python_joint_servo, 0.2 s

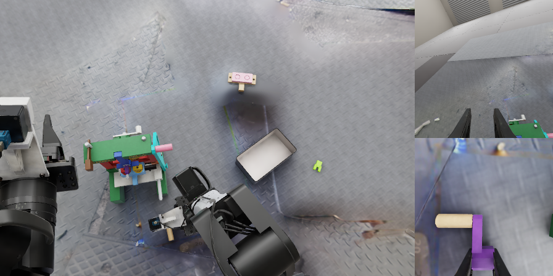R joints 18 116 41 -5 -22 -71, 260 -12 18, 2 41 -91, 100 1 3, 23. L joints -12 66 77 -22 -10 17, 380 115 525, 98 -2 -20, -9 -94 -32, 28. Camera 165 -64 875, 34 -10 -93, -29 -96 0
right.servo_j([0.312, 2.029, 0.714, -0.095, -0.387, -1.240])
right.gripper.move(0.023)
left.servo_j([-0.214, 1.160, 1.338, -0.382, -0.177, 0.291])
left.gripper.move(0.028)

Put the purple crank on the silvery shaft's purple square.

right.servo_j([0.306, 1.934, 0.728, -0.197, -0.386, -1.242])
right.gripper.move(0.000)
left.gripper.move(0.029)
